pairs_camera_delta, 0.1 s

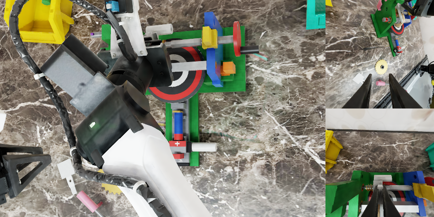R -22 -110 606, 22 -62 75, 95 -4 -31, 10. L -215 84 644, 79 -27 55, 61 26 -75, 36. Camera 692, -32 -7 -95

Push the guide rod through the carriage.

R: grip=-10 | L: position x=+10 y=+35 z=+22 rotation rx=-13.4 ry=+4.1 rz=+0.9 grip=+1
